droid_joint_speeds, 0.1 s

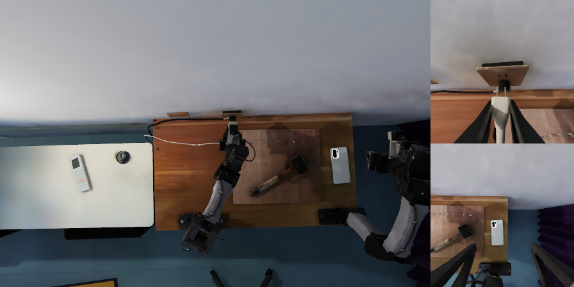R joints -13 76 99 -85 -4 -12, 272 -354 309, 45 -1 -89, 0 -100 1, 92. L joints -29 86 44 9 -23 -16, 395 167 135, 86 -3 -51, -3 -100 0, 28. Camera 271 238 1450, 5 0 -100, -4 -100 0

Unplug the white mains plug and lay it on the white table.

[0.00, 0.00, 0.00, 0.00, 0.00, 0.00, 0.00, 0.00, 0.00, 0.00, 0.00, 0.00, 0.00, 1.00]
